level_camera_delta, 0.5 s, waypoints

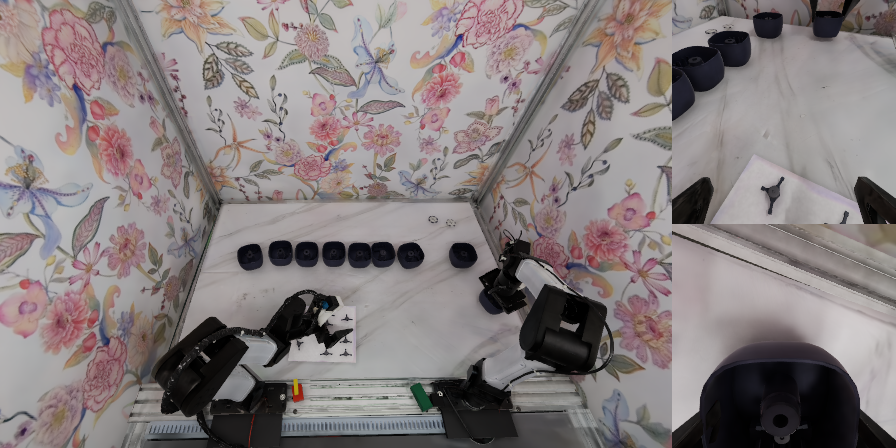R 523 852 398, 22 97 7, 36 -1 -93, 84. L 18 825 327, 86 36 37, 40 -1 -92, 96. Camera 910, 0 77 64, 100 0 0

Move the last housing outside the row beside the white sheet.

R421477494501424500490 L500500501500500500501
